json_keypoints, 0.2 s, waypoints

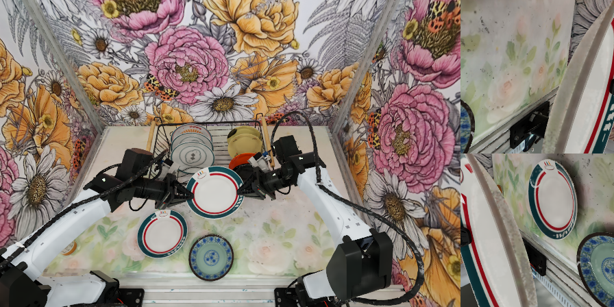R 251 -100 234, -1 83 -56, 1 -56 -83, 4. L 239 54 230, 11 -84 -53, 7 -52 85, 3. Camera -128 -66 882, 63 0 -77, 0 -100 0
{"right": {"points": [252.3, -199.5, 300.7, 250.5, -93.2, 243.7, 250.7, -106.4, 223.9]}, "left": {"points": [226.2, 155.6, 293.1, 239.9, 48.3, 239.9, 238.3, 60.5, 220.0]}}

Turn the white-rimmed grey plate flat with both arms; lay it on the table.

{"right": {"points": [251.3, -199.5, 301.9, 247.7, -93.3, 245.3, 247.8, -104.1, 228.5]}, "left": {"points": [228.3, 155.1, 293.5, 243.4, 49.2, 238.3, 242.0, 59.7, 221.3]}}
